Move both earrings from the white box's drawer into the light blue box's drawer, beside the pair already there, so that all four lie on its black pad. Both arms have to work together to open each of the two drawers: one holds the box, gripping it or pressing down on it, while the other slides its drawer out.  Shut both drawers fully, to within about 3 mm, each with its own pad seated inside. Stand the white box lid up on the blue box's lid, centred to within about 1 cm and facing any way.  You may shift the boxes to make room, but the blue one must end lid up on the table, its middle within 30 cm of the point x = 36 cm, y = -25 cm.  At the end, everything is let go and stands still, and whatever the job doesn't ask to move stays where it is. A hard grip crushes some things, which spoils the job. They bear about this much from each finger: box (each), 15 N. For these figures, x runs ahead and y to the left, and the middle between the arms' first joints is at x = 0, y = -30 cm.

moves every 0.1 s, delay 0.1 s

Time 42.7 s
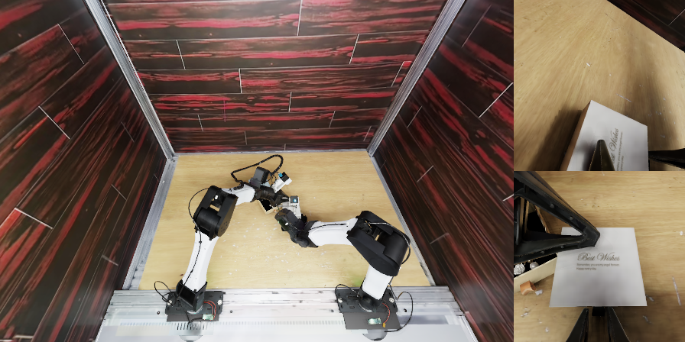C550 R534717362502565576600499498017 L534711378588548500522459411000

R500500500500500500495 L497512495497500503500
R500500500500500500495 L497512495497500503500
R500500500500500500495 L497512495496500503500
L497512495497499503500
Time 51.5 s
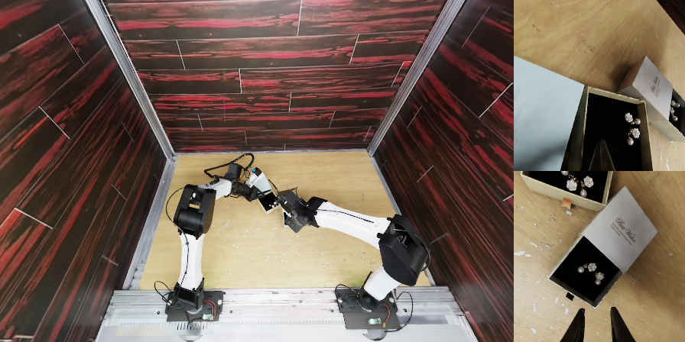C550 R537704351503591541569469565025 L502712385580559511546451426000

R499509496481472492500 L469446527515493493500
R499508497480472494500 L468446527515493493500
R499508497480471495500 L468447527515494493500
R500508497480471496500 L468448526515494493500
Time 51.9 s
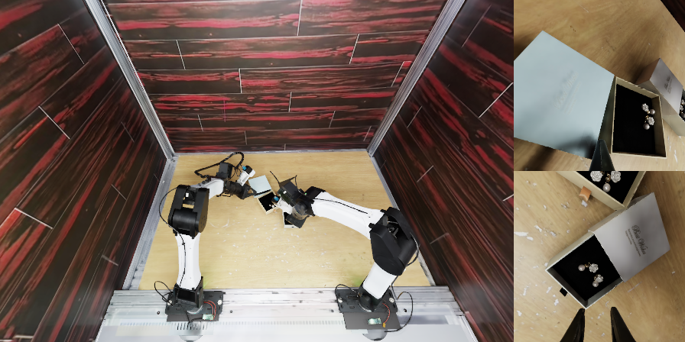C550 R538705354503596526548475584025 L492712390578559519553451431000

R500509495481472496500 L469449524515495493500
R499508492484478498500 L477449520515497493500
R499508492485480499500 L481449518515500493500
R499507492485481500500 L485449517515501494500
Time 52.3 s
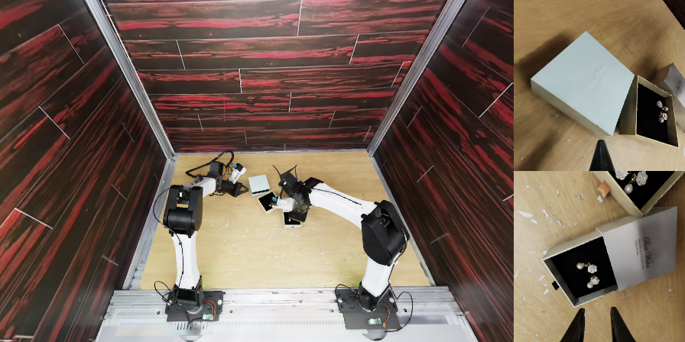C550 R538706356503599516529484594025 L483712393577559524558451435000

R498507495486482500500 L485448517515502494500
R498507495488485501500 L487447518516502493500
R499508494488487501500 L489447519516503493500
R499509494489489501500 L490449518516503493500
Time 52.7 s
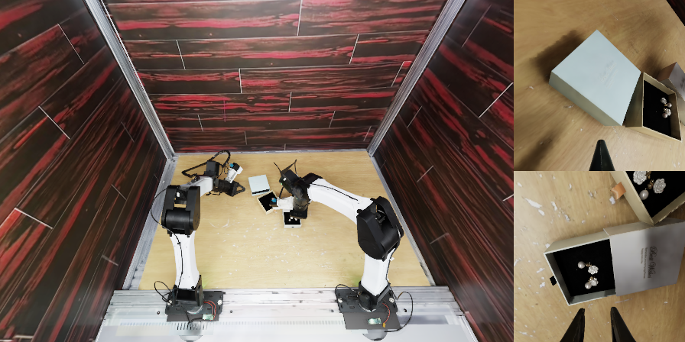C550 R539706357503599510516490598025 L480711394576560525559452436000

R499511497489490501500 L490449518516503493500
R499512497489490502500 L489452517515503493500
R499511497489490502500 L489453517514503493500
R498509495491492502500 L492454516514503493500
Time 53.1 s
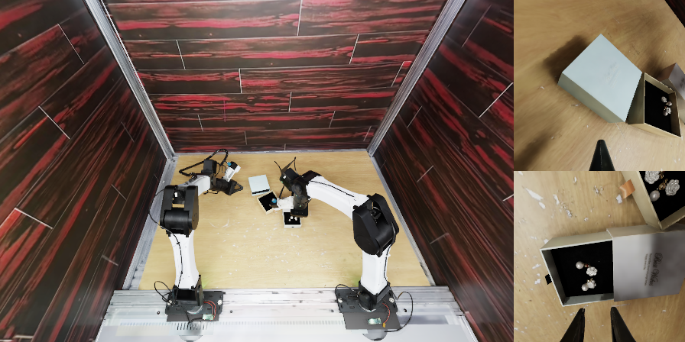C550 R539709359503600506509494599025 L477710395576559526559453435000

R497506493492494502500 L495456515514503492500
R496505491493496502500 L497459513513503493500
R496505491493497502500 L498460513513503493500
R496505492493497502500 L497460513513503493500
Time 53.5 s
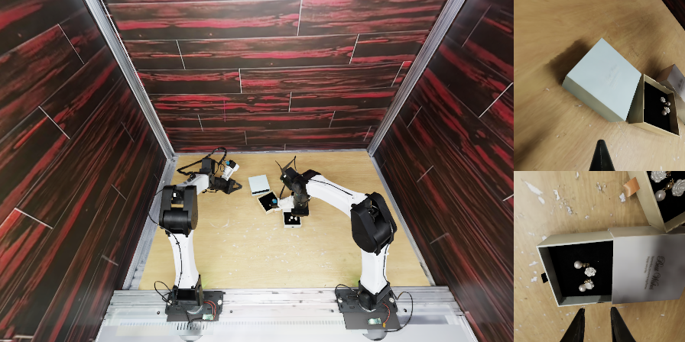C550 R540709359503600505507495600025 L477709395576559526559453434000

R496505492493497503500 L497460514513503493500
R497504493494498502500 L498463512512502493500
R499503494496499501500 L500469508510502495500
R500501497 L502476504508502497500
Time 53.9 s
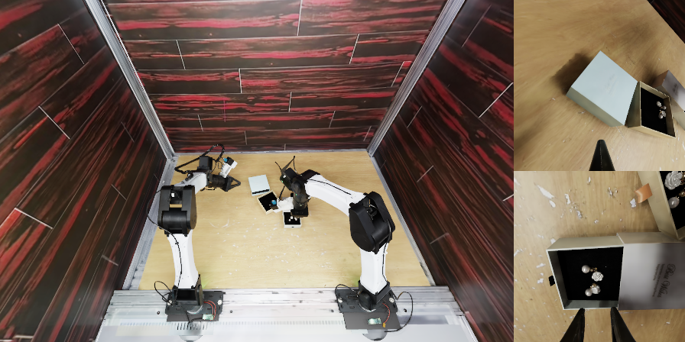C550 R539710357502600499504500600025 L475704398579554529556454431000

L503481502506502498500
L502487502504501499500
L501495502
hold
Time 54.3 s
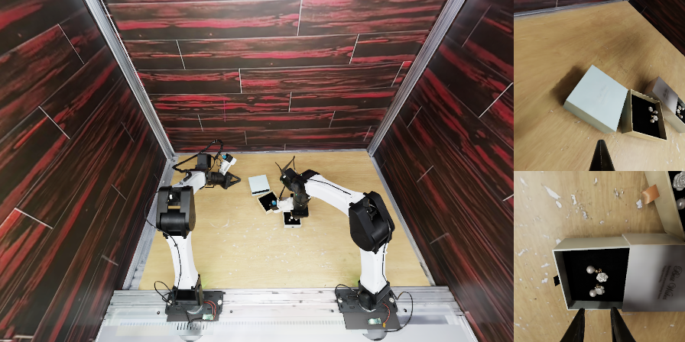C550 R539710357501600499504501600025 L476698399581550530554457427000

L500503500
L500502500
L500502500
L500502500
L500502500
L500502500
L500502500
L500502500
L500502500
R501506500 L500502500
R502512500 L499502500
R502515500 L499502500
R504518498500499500500 L499503500
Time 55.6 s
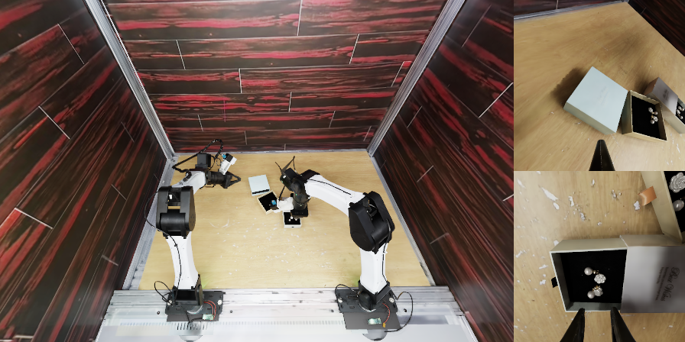C550 R538711357501600499504501600025 L476698399581550530554457427000

R503514498 L500503499
R502512498 L500502499
R501511499 L500502499
R502513498 L500502499
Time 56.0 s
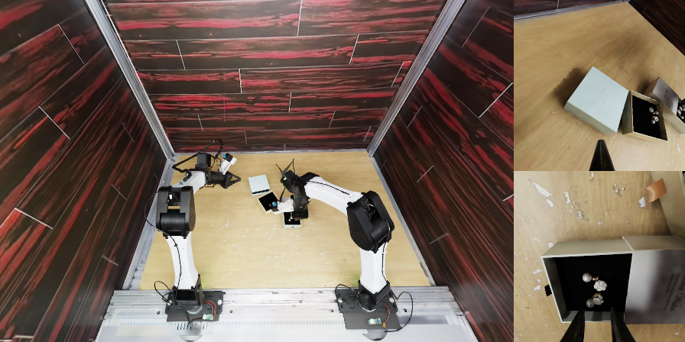C550 R539714358500600500505500600025 L476698399581551531554458427000

R502515497 L500502499
R502513497
R502510497
R502507498
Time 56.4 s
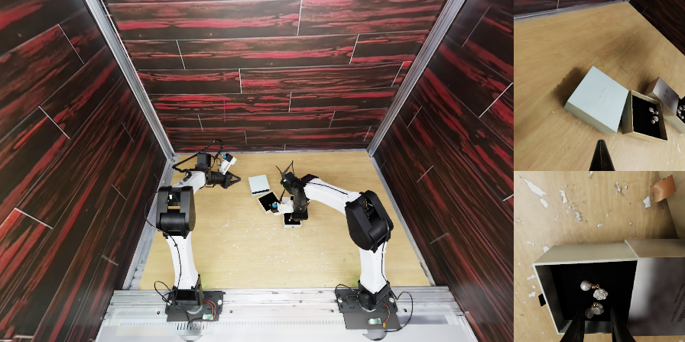C550 R539717357500600500504500600025 L476698399581551530554457428000

R502506497
R502506497
R502506496
R502504497
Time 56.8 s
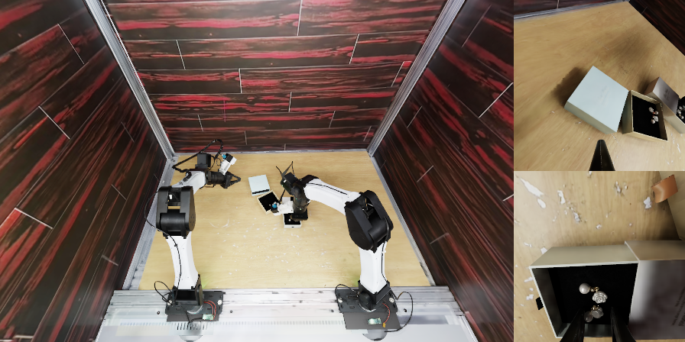C550 R539718357501600500504500600025 L476698399581551530554457428000

R501502498
hold
R500501499500500500495
R500500500500500500495
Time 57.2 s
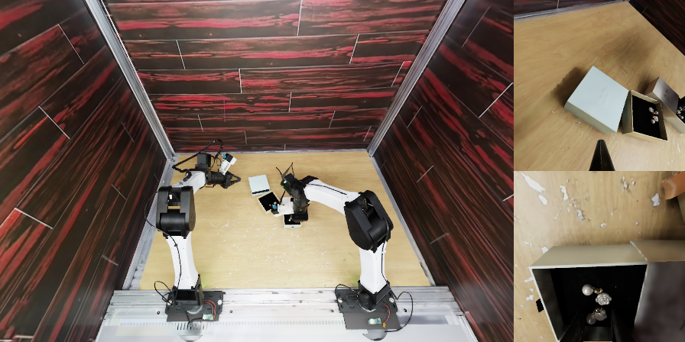C550 R539718357501600499504501600024 L476698399581551530554457428000

R500500500500500500495
R500499500500500500495
R500499500500500500495
R500499500500500500495
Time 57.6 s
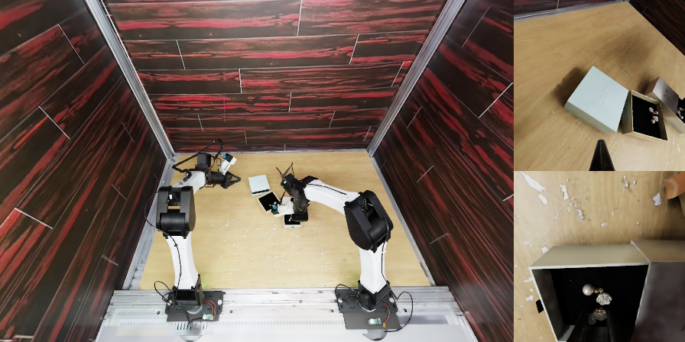C550 R539718357501600499503501600016 L476698399581551530554457428000

R500499500500500500495
R500499500500500500495
R500499500500500500495
R500499500500500500509
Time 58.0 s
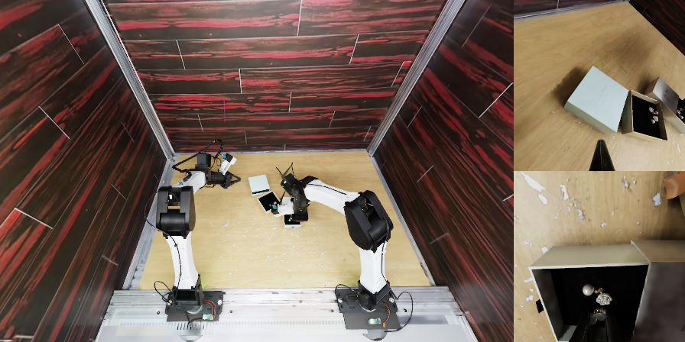C550 R539718357501600499503501600015 L476698399581551530554457428000

hold
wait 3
R500492500
R500484500
R499472501
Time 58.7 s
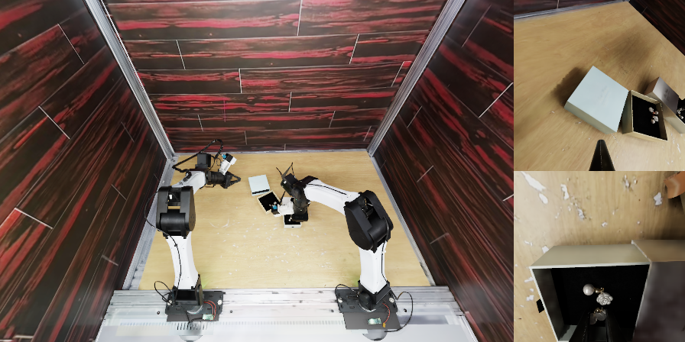C550 R540718356501600498503502600015 L476698399581551530554457428000

R496462504
R488462512503507502500
R481467517504513503500
R477478518504520505500
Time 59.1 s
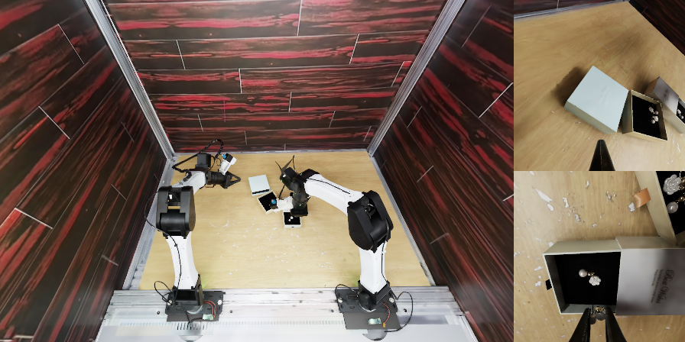C550 R536707361499600502507498600015 L476698399581551530554457428000

R478490517503525505500
R478498514502527506500
R476498514503528507500
R473496517504529509500
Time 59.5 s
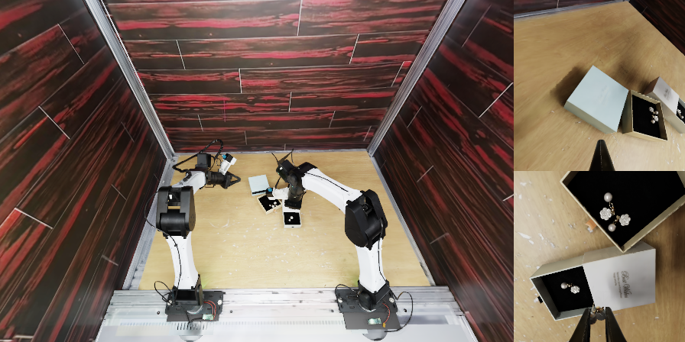C550 R532705366496600506530496595015 L476699399581551530554457428000

R472495520505529510500
R470496523506530511500
R469497524506529512500
R468498525506529513500
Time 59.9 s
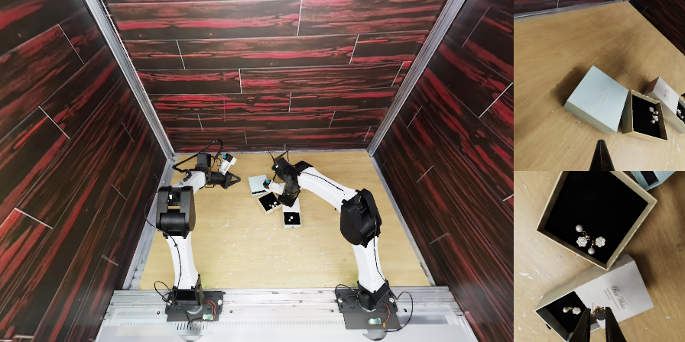C550 R526705371492599511554495584015 L476699399581551530554457428000

R469498524505526513500
R472498521505522512500
R475501518504516510500
R478502515504512508500
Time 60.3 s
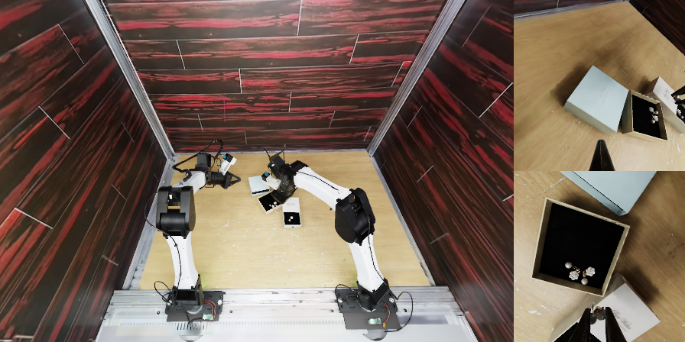C550 R521706376488598516571497571015 L476699399581551530554457428000

R479503514504508507500
R480503513503506506500
R481501513504505506500
R482501512504505506500
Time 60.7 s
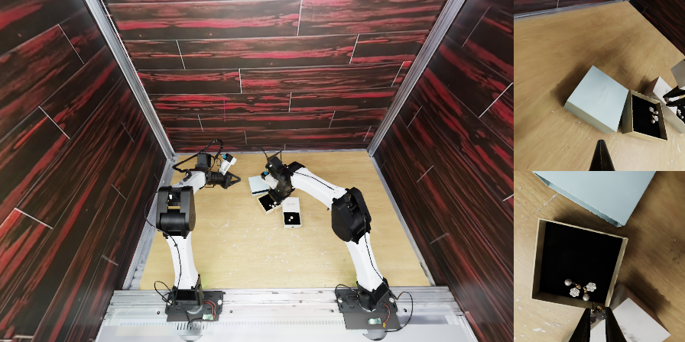C550 R518709378487598518575498566015 L476699399581551530554457428000

R483501511504505506500
R483501511503504505500
R484500509503503505500
R486498508503502505500
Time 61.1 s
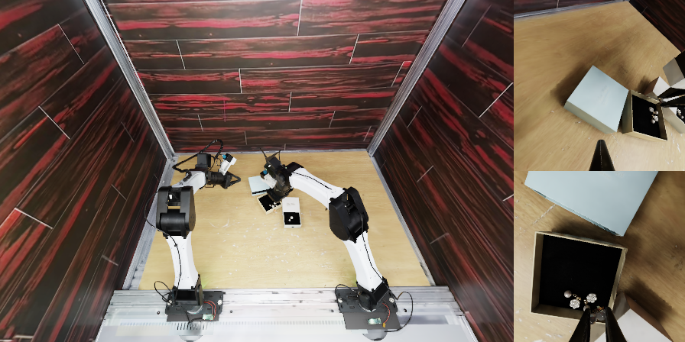C550 R517711380486597519577499564015 L476699399581551530554457428000

R487496505503502504500
R488496505503502504500
R488496505503502504500
R488496505503501504500
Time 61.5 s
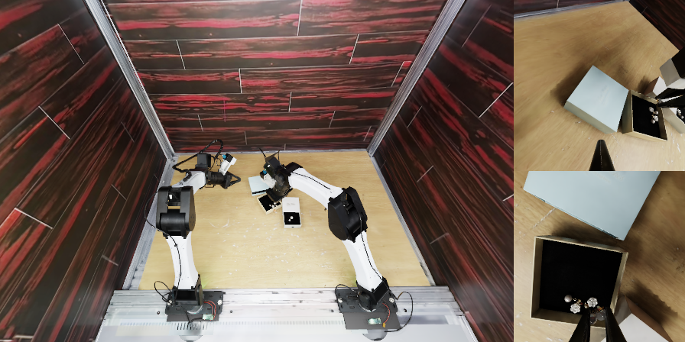C550 R516711380486597519578499563015 L476699399581551530554457428000

R490496505503501504500
R493497504502501503500
R496498503
R498499502
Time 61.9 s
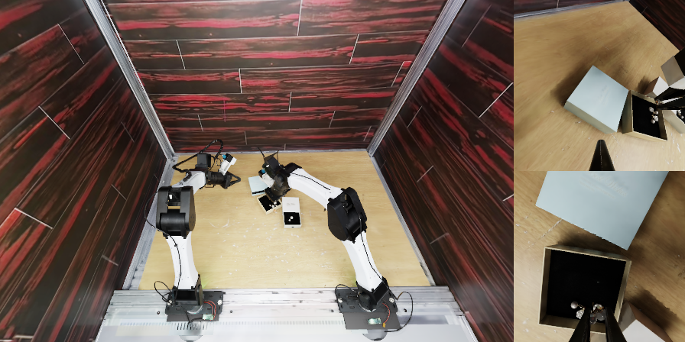C550 R514710381483596521578500562015 L476699399581551530554457428000

hold
hold
R501502499
hold
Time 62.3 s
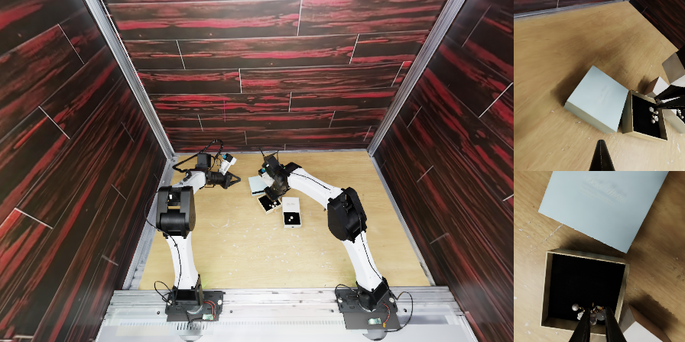C550 R513709381482596522578500562015 L476699399581551530554457428000

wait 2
R500507499
R499513500
R498517499
R499519498
R501515497
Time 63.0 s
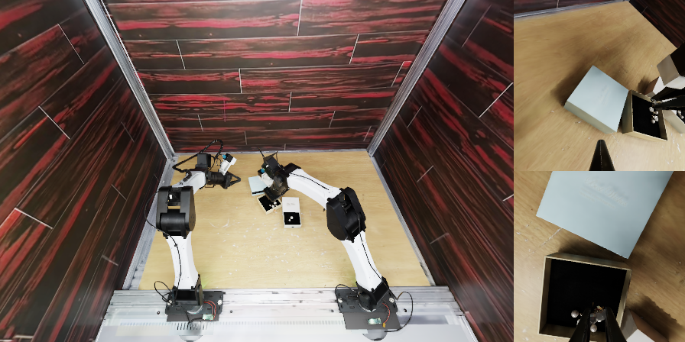C550 R512712382482596522578500562015 L476699399581551530554457428000

R501513498
R501512498
R502514497499499499500
R503516496
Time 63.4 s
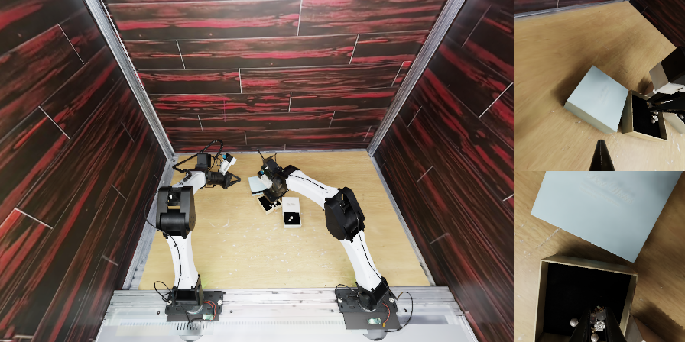C550 R512714382482596523578500562015 L476699399581551530554457428000

R503515496
R502512497
R502508497
R502507497
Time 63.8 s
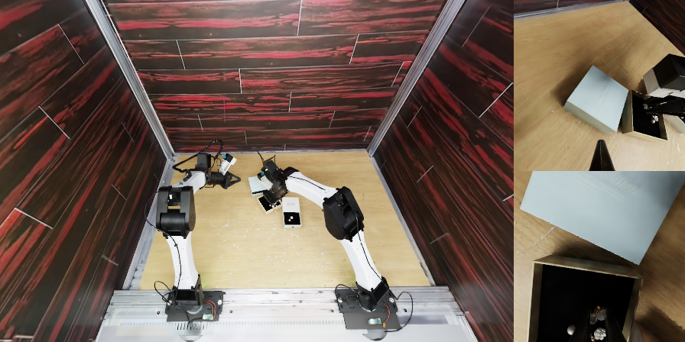C550 R512716382482596522578500562015 L476699399581551530554457428000

R502506497
R503506496
R503506496
R502504497
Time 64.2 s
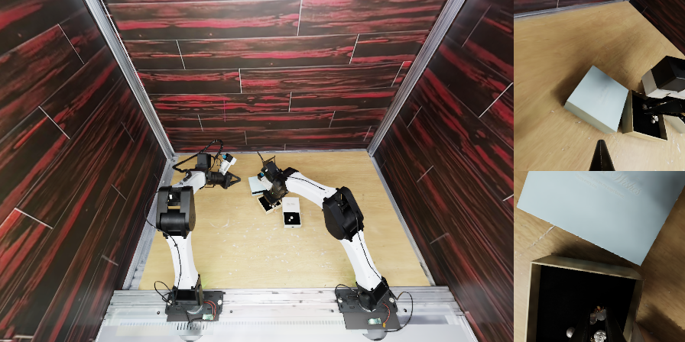C550 R512718381483596521578500562015 L476699399581551530554457428000

hold
hold
hold
R500499500501500500514
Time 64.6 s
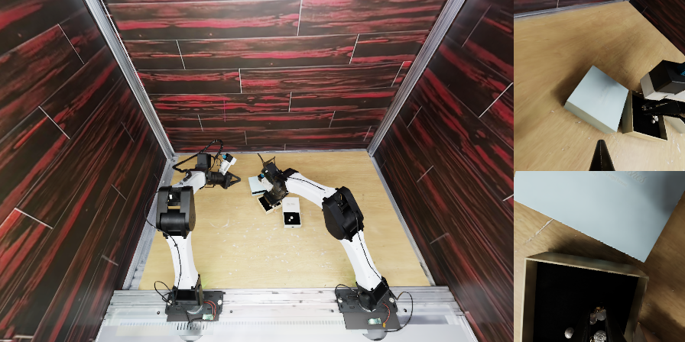C550 R513718381483596521578500562015 L476699399581551530554457428000

R500499500500500500511
R500499500500500500505
hold
hold
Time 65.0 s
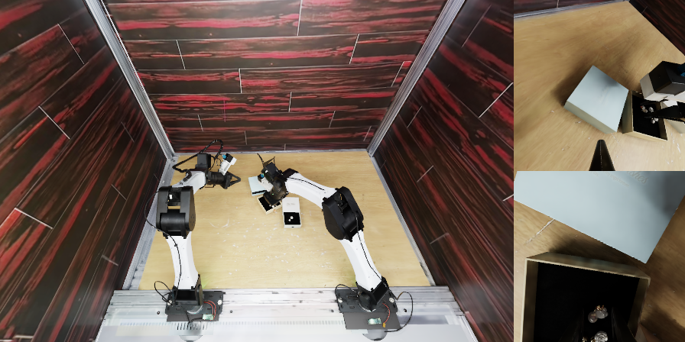C550 R512718381483596521578500563027 L476699399581551530554457428000

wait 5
R500491501
R500484500
R500474501
R500467501
R508465491499500499500
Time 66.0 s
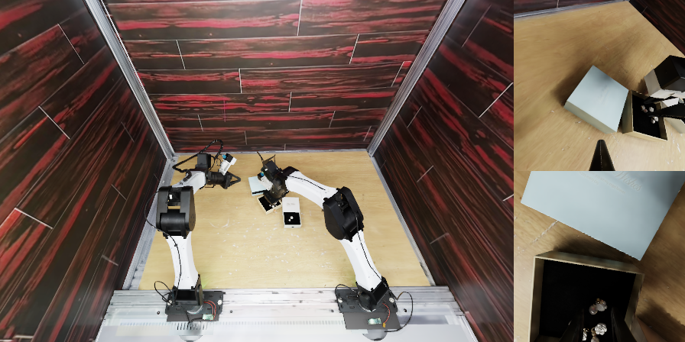C550 R512714381483596521578500563027 L476699399581551530554457428000

R517464482497500498500
R527471470494501495500
R532475465492501493500
R533481464491501492500
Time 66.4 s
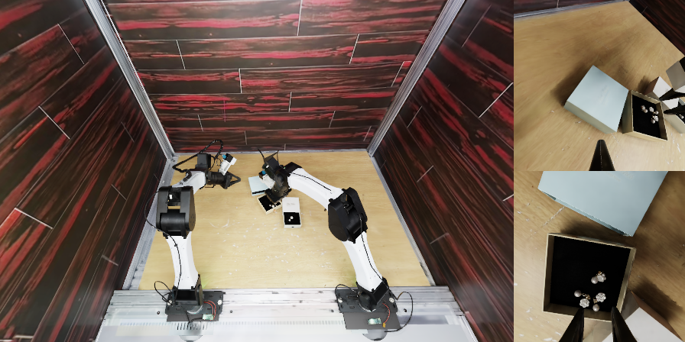C550 R517707375487598515578500563027 L476699399581551530554457428000

R535490464490501491500
R535496464490501491500
R532496467491501492500
R527494474493501494500
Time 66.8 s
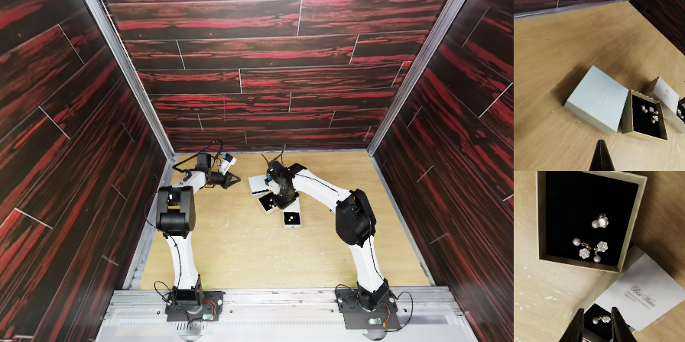C550 R525708364496600504578501563027 L476699399581551530554457428000

R521495482496501496500
R517497486498501498500
R515499489499501498500
R513498493
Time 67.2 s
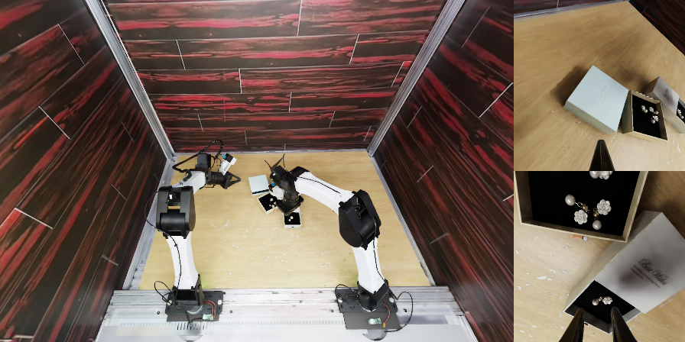C550 R530710358500600498578501563027 L476699399581551530554457428000

R510496496
R510496497502501500500
R509495498
R508496499
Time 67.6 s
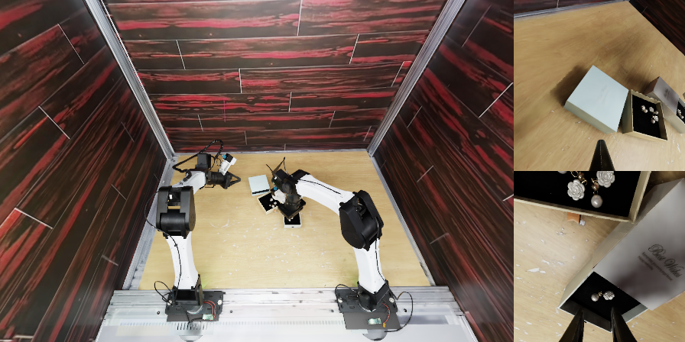C550 R531712356501600497578501563027 L476699399581551530554457428000

R507495500
R506492501
R505491503502501501500
R505490503
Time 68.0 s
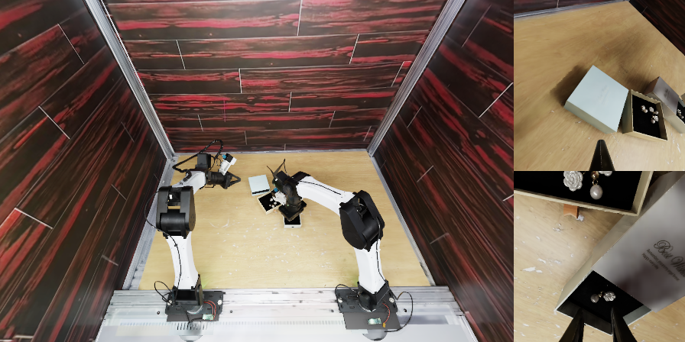C550 R532713356501600497578501563027 L476699399581551530554457428000

R505490502
R505490502
R504491501
R503494500
